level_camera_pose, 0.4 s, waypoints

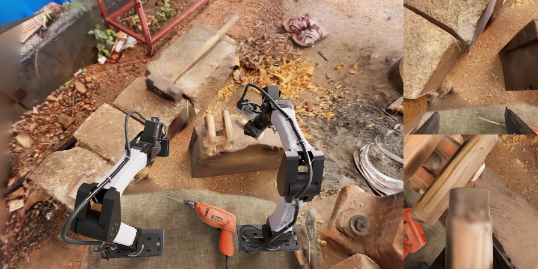R 183 872 500, -29 93 23, 70 4 72, 40. L -195 905 441, -3 87 50, 100 5 -3, 66. Camera 1310, -1 88 48, 100 1 0
R546718375471593523570504572040 L451726360497587550600505497066

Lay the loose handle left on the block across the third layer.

R523713375458591502510502599000 L422730348505583556597510476066
